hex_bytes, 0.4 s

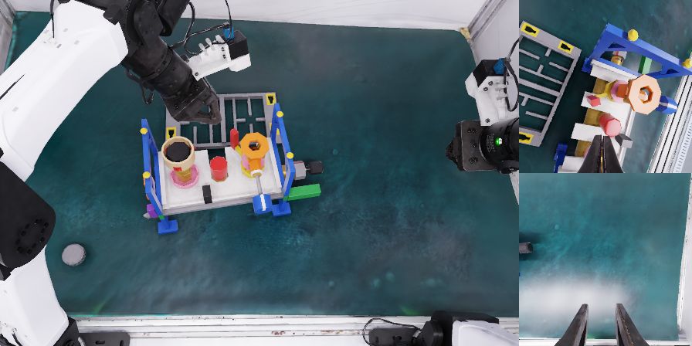R 333 499 291, -1 91 40, 100 0 1, 27. L -50 522 359, 53 85 -3, 42 -29 -86, 0. Camera 724, 4 90 44, 100 -5 0

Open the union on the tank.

800800800800800800B6A7A779B8407DC7FC778FFF
